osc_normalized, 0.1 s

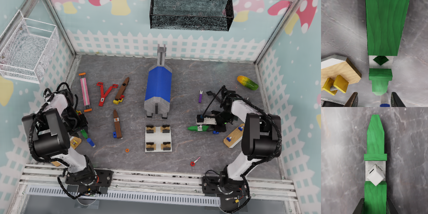R 272 -245 22, -2 37 -93, 100 7 1, 24. L 191 374 45, -21 -12 -97, 57 -82 -2, 39. Camera -145 -12 944, 49 2 -87, 6 -100 1

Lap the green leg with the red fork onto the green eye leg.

[0.000, 0.000, 0.000, 0.000, 0.000, 0.000, 1.00, 0.001, 0.002, -0.015, 0.000, 0.000, 0.000, 0.16]
